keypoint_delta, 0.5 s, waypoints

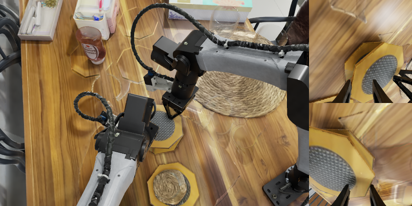R 57 669 261, -17 94 -31, 54 35 77, 33. L -29 651 183, 12 93 35, 49 -36 79, 34. Camera 714, 0 92 40, 100 0 0

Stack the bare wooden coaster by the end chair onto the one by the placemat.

R493506498500501506494498500 L509522500514504481516499488
